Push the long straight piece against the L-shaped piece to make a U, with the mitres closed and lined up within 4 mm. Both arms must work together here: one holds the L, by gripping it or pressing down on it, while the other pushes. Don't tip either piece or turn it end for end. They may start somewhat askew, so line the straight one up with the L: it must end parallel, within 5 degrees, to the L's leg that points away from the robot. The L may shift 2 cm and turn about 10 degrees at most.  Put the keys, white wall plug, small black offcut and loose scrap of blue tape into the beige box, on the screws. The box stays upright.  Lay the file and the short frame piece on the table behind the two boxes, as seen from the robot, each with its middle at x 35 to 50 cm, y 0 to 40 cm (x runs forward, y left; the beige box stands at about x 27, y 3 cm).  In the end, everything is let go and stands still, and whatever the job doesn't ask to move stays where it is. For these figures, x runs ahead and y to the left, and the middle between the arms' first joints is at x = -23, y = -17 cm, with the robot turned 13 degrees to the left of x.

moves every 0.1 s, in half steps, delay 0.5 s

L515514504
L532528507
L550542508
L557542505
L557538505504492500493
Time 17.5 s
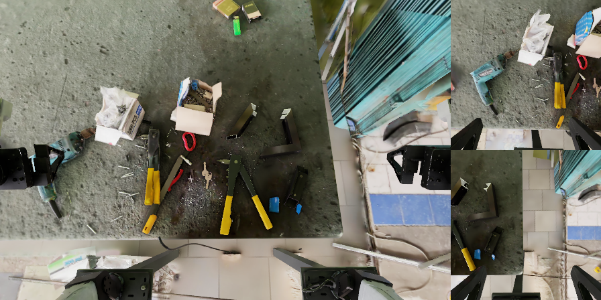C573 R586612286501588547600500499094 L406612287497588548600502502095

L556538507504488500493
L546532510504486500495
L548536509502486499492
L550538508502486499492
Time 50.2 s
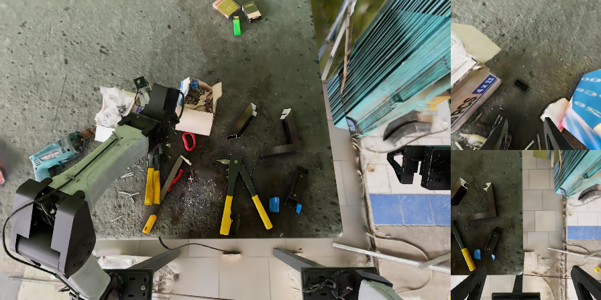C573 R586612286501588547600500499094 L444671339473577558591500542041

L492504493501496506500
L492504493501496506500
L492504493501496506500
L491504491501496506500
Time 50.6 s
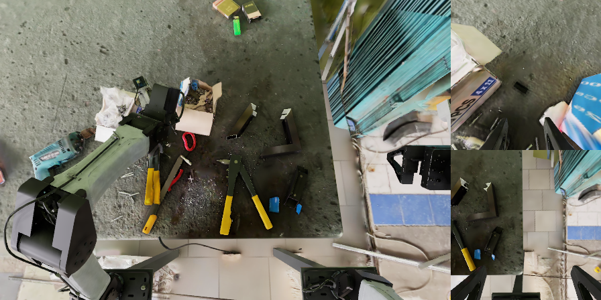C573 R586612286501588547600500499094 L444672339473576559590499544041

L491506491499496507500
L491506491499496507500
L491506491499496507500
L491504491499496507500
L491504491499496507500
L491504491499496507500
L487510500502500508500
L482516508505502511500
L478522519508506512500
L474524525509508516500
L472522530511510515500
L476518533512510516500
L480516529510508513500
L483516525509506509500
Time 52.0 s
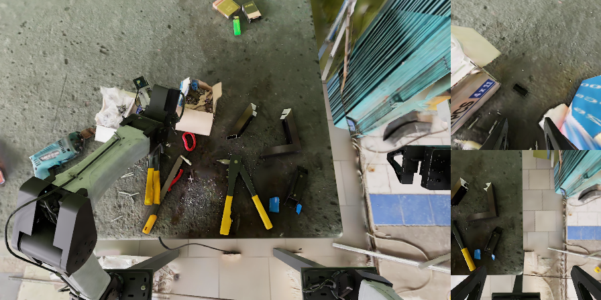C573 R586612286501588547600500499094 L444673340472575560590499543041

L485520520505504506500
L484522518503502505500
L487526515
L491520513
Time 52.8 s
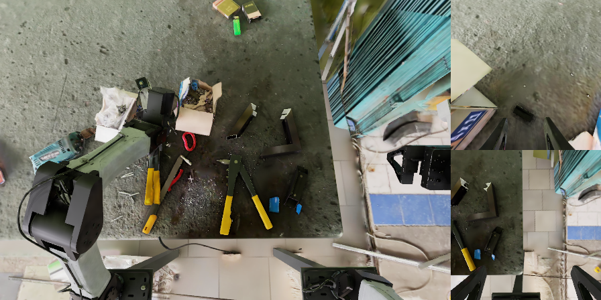C573 R586612286501588547600500499094 L439681347471569566593503538041

L495502518
L497500512
L497500508
L498500505
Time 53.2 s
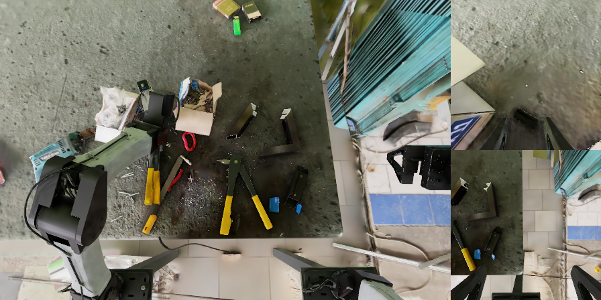C573 R586612286501588547600500499094 L438685348470570565593504538041

L498500505
L498500505
L498500505
L497500503
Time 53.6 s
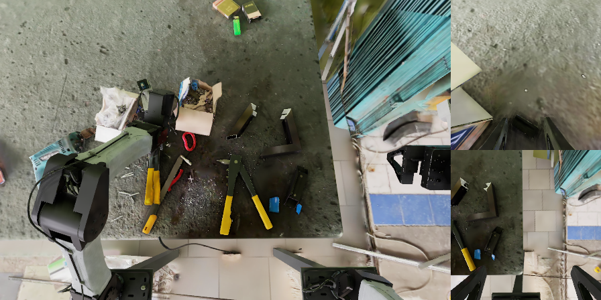C573 R586612286501588547600500499094 L438686349470569566592504538041

hold
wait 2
L500500500500500500495
L500500500500500500495
L500500500500500500494
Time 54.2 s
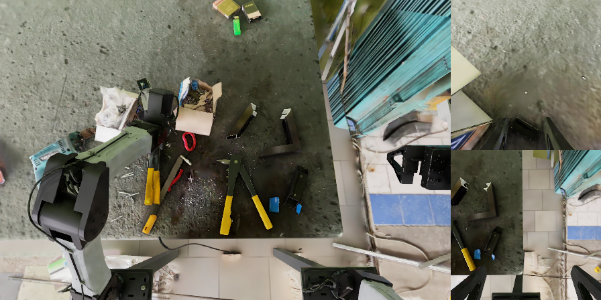C573 R586612286501588547600500499094 L437686350470568566593504538041

L500500500500500500494
L500500500500500500494
L500500500500500500494
L500500500500500500494
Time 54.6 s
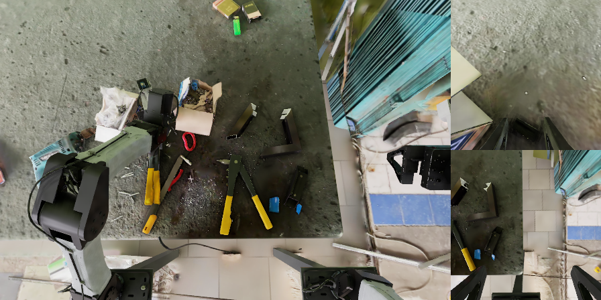C573 R586612286501588547600500499094 L437686350470568566593504537038

L502500499500500500494
L502500499500500500494
L500500500500500500495
L500500500500500500495
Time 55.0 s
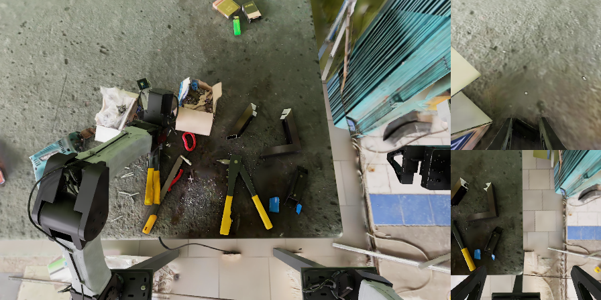C573 R586612286501588547600500499094 L437686350470568567593504537031

L500500500500500500507
hold
hold
hold
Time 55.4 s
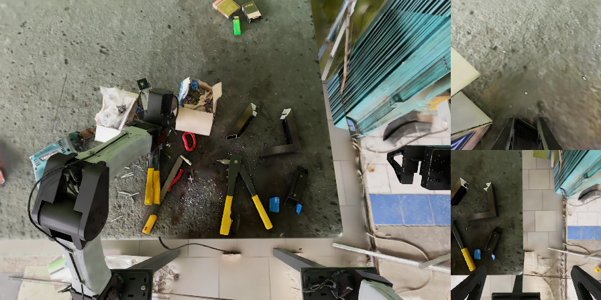C573 R586612286501588547600500499094 L437686350470568567593504537027

L505480491499502498500
L509462481497504499500
L514438469497508497500
L520414458494510496500
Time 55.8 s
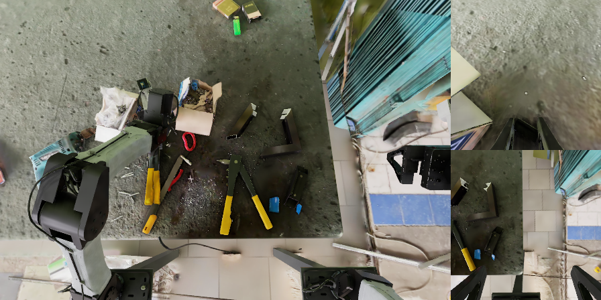C573 R586612286501588547600500499094 L437686350470568567593504537027

L528392461496512495500
L534388464495514494500
L548384467488524492500
L560374472482534490500
L579370475479542488500
L592372471476546487500
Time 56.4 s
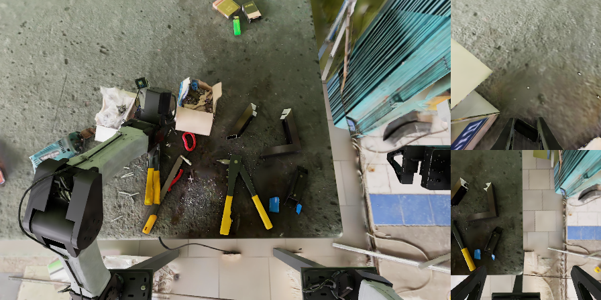C573 R586612286501588547600500499094 L437680347472570565593504535027

L602412464473544488500
L605452456471540489500
L602494453468536493500
L596526456464536494500
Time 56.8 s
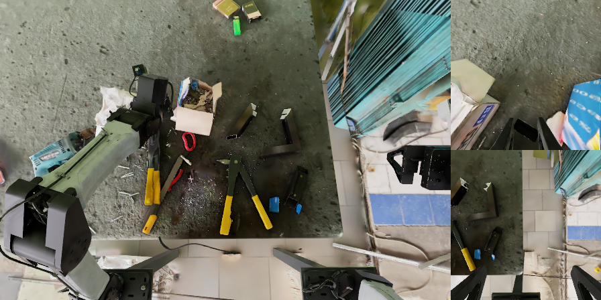C573 R586612286501588547600500499094 L443664346482574565597502526027

L592532460467536495500
L574524466476528496500
L561516470483518497500
L543524478488512497500
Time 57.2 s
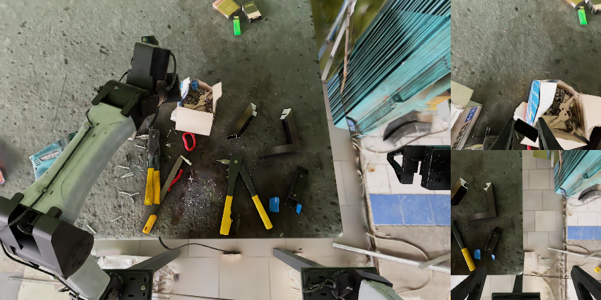C573 R586612286501588547600500499094 L458646347500578563600495506027

L530532488490510498500
L522540494492510497500
L520540500495510498500
L518538505497508497500
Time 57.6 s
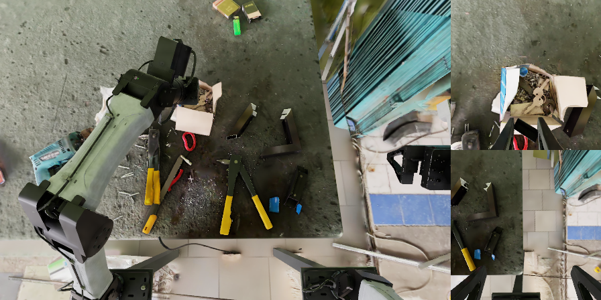C573 R586612286501588547600500499094 L471650344511585551599492492027

L516540506497508497500
L512532503497506497500
L510530502497506497500
L505526502
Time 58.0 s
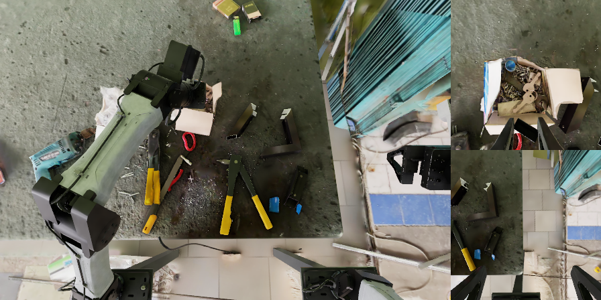C573 R586612286501588547600500499094 L475655343514587547599491487027

L505528502
L503526501
L504526500497504499500
L504524500
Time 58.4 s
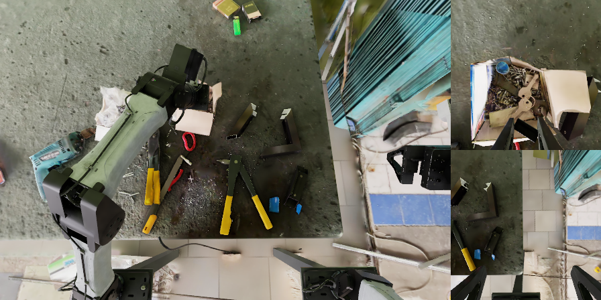C573 R586612286501588547600500499094 L477660344516588545598490484027

L503524501
L503526501496504500500
L502522499
L504514498
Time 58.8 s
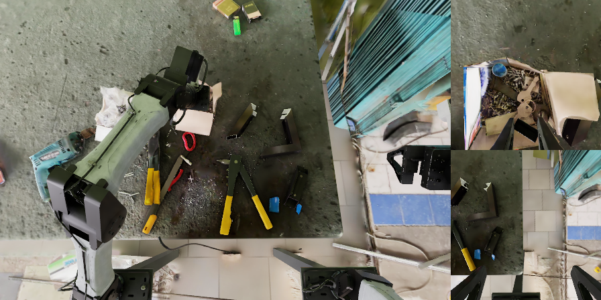C573 R586612286501588547600500499094 L478662345517588545598489483027

L504502498
L504494498
L504492498
L504492498
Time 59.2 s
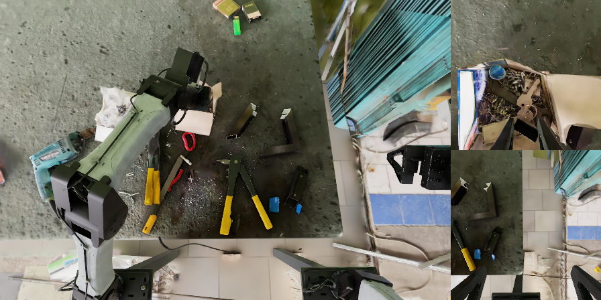C573 R586612286501588547600500499094 L478665346518588544598489482027

L504492498
L504492498
L504492498
L504492498
L504492498
L504492498
L502492499
L502492499502500499516
L502492499502500499516
L502492499502500499510
L502492499
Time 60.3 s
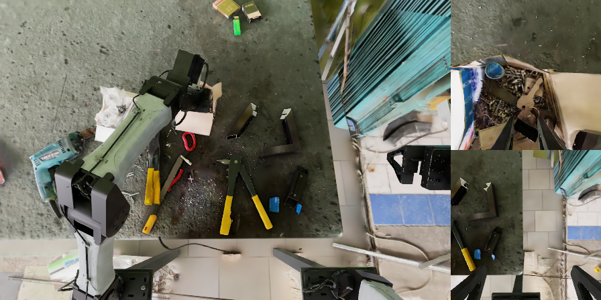C573 R586612286501588547600500499094 L478667346518589543598489482027

L502492499
L502492499
L498472492499494498500
L495452485499488498500
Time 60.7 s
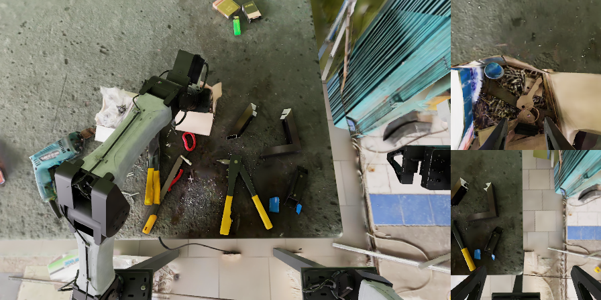C573 R586612286501588547600500499094 L478667346518589543598489482041

L491428476497480497500
L488404470497474497500
L486402469497474499500
L485412467498476501500
L485458448495482503500
L482496433493484503500
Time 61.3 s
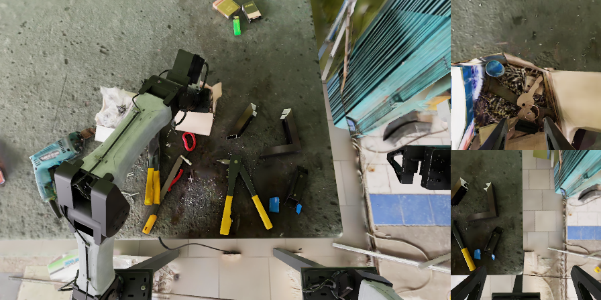C573 R586612286501588547600500499094 L478667345517589541598488484041

R483514497498502501500 L482514431490474502500
R468530493 L489510448492460502500
R452548487496504502500 L494504463496450500500
R449552486500506500500 L491506460494444501500
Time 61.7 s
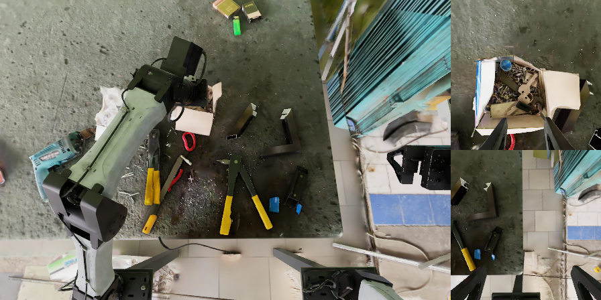C573 R586612286501588547600500499094 L477655343515589543599486493041

R448550489496516502500 L482514451490444502496
R450552492490526502500 L476512447490446502500
R463542497490528502500 L476506452493454503500
R465550496488530503500 L476504454493458503500
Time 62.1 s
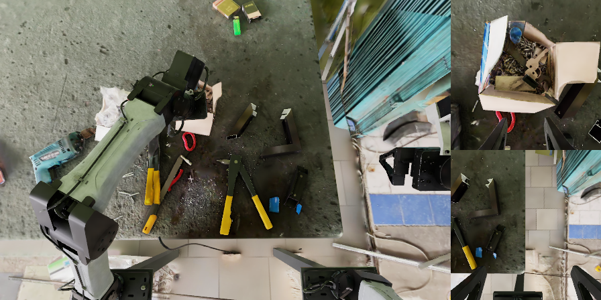C573 R583616285499590544600501501094 L475658333510592538599487505041

R464558493486532504500 L479504455493458503500
R454568490482530504500 L478508448493458503500
R469550495487526501500 L480506456494468505500
R468548497487526501500 L480504456494468505500
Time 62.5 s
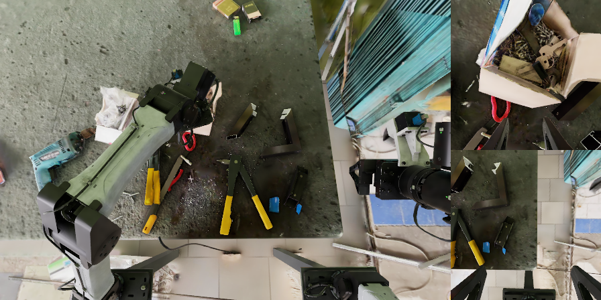C573 R572625281498592539600502499094 L475662328502594535595488528039

R464552494487526501500 L481502458494466505495
R451566489486524502500 L480508452494464505500
R465552492489520501500 L481504458494470507500
R465550492489522501500 L478504457493470508500
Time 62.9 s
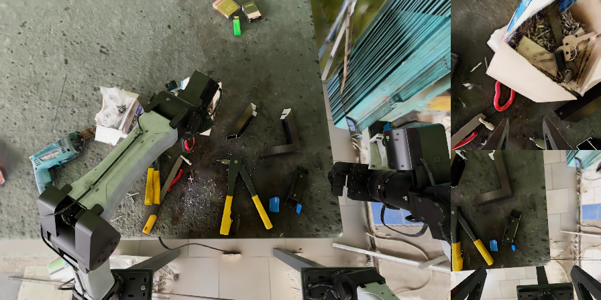C573 R564634279500595530599504489094 L474664323497595531589488544039

R462552493490524502500 L479502459493468508500
R450566488486524502500 L476508454491464509500
R465554490487520501500 L476506458493472508500
R462552489486522502500 L476508458491470509500
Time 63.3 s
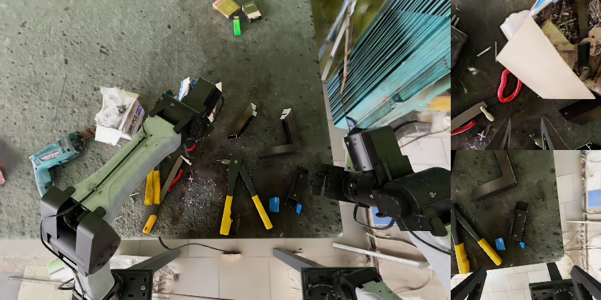C573 R557643278500598522598504481094 L474667318494596527582489556034

R455554488485524505500 L476506458491468509500
R443568482480524505500 L477506455491466509500
R459554483482520504500 L480506461491474509500
R459552483482522504500 L477508460489474509495
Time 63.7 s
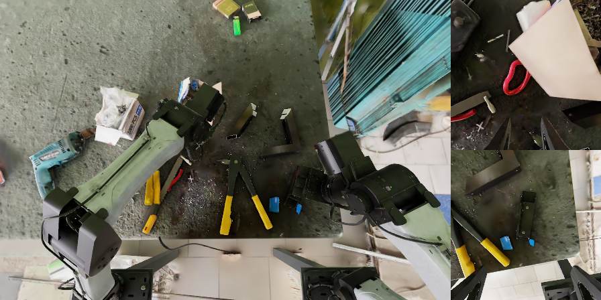C573 R550651276501599516596504473094 L473668315492597523574490567034

R457550483480524505500 L478508462489474509495
R458550480482520504500 L478510462489476509500
R462550480486516502481 L478516457489482509500
R469540481492510502481 L478522453489488509500
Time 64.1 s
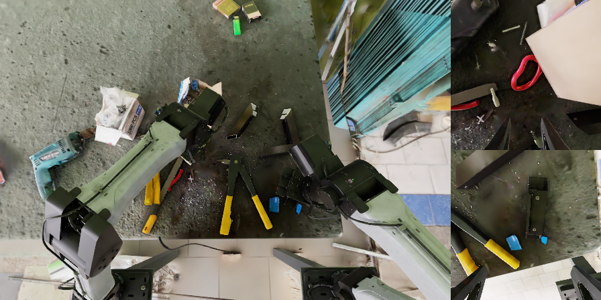C573 R543659274500600508594502465094 L473670312489597520564492576034

R473534484494508501490 L481522454489492509500
R483536486493506499475 L486514460494492507500
R491536486493506499475 L489506467497492503500
R496534486492506497486 L488506468497494503500
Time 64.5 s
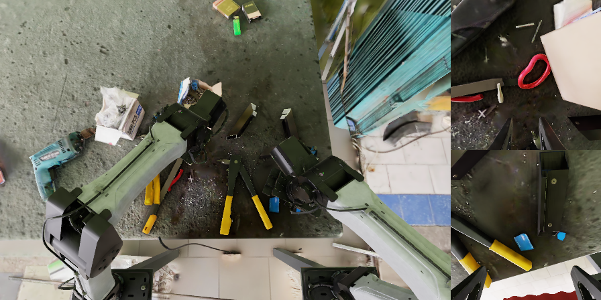C573 R537667273498600500590502457090 L472670310488598517556493583030

R500526487494504496500 L488502475497494503500
R499522489494502496500 L491502480497494503500
R503524488494502496500 L490504483497494503500
R504528485492502497500 L490508483497492503500
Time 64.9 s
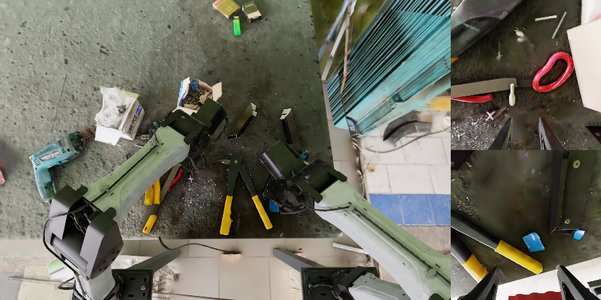C573 R532671273496600499589503454058 L470675305484598512553498585030

R506530484491502495500 L487514482495492504500
R504524485492502497500 L487510482495492504500
R505518487494502496500 L489506481495494504500
R505512487494502496500 L489504481494496505500
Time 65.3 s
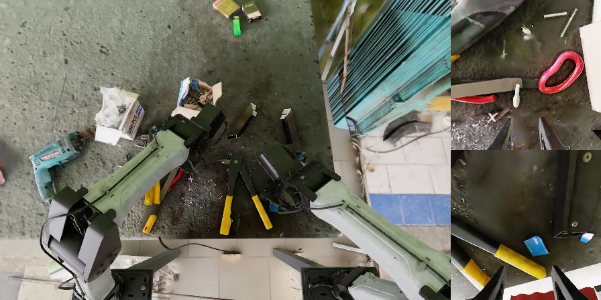C573 R531674273495600499588504452051 L470677304484598512552497586030

R507510486494502496500 L488504479494496507500
R507510486493502494500 L488504479494498507500
R507510486493502494500 L488504479494498507500
R509510485493500494500 L486504480494498507500
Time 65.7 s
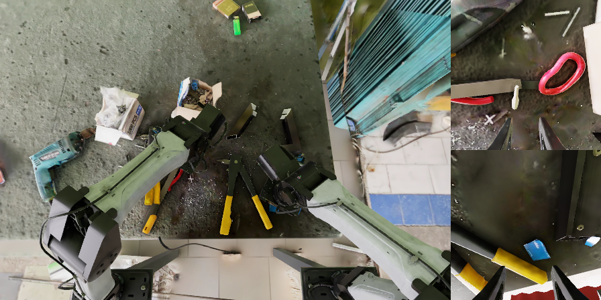C573 R531677272495600498588503452051 L470678304485598513550496587030

R508510488495500494500 L486502480493496508500
R508508488496500495500 L486502480493498508500
R507508486494500496500 L486502480493498508500
R509510485493500494500 L486502480493498508500
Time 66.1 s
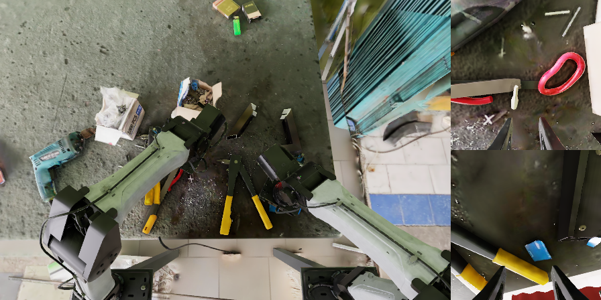C573 R531677272495600498587504452051 L470678304485598513550496587030

R509510485493500494500 L486502480493498508500
R509508485493500494500 L486502480493498508500
R509508485493500494500 L487502482494498507500
R509508485493500494500 L489502485496498506500
R509508485493500494500 L492502488
R509508485493500494500 L493502490
R509508487495500494500 L493502490
R508506488496500495500 L492500493
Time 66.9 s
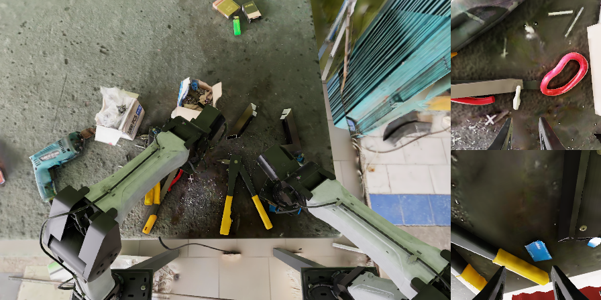C573 R531677272495600498587504451051 L469678303484598512549497587030

R507504490 L492500493
R506504493 L493500494
R506504493 L493500494
R506502493 L493500494
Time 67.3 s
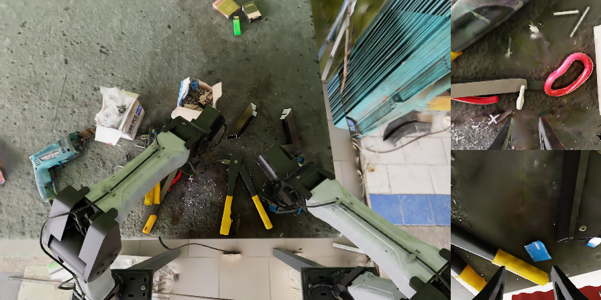C573 R531677272495600497587503451051 L469679303484598511549498587030

R506502493 L493500494
R506502493 L493500494
R506502493 L493500494
R504502494 L496500495
R504502494 L497498497
R505502496 L498496501
R506502495 L498496501
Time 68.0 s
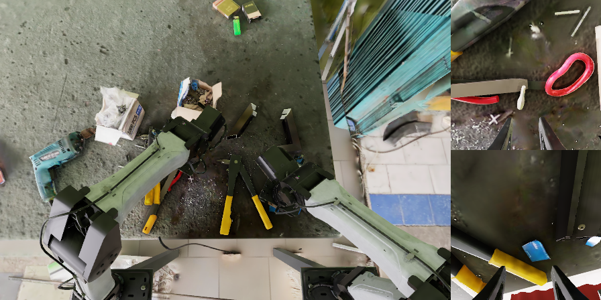C573 R531678271496600496587502452051 L469679302484598511549499587030

R505502496 L499494503
R505502496 L499494503
R506502495 L501494502
R505502496 L501496502
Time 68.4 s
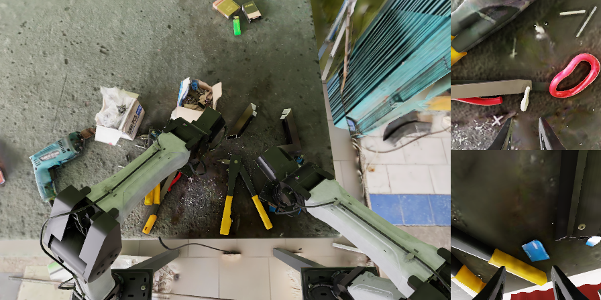C573 R531678271496600496587502452051 L468679301482598510549500587030

R505502496 L499494503
R505502496 L499494503
R509512491498502496500 L497506503498498496500
R512520488497504495500 L493518503497494493500
R512528488499504494500 L493528503497494493500
R505528497 L494532507498496492500
R502520504 L501524511500496491500
R500518509 L504524514501498493500
R500516509 L506524513501498493500
R500518509 L503528512499498494500
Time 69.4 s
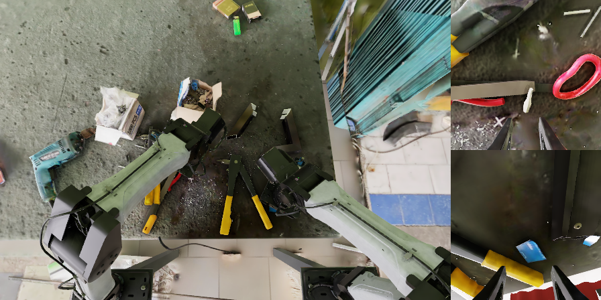C573 R532680269498600494587499451051 L467680301482598508548502588030

R502514508 L502526508
R502514508 L502522508
R502516508 L503522507
R501518506 L503520505
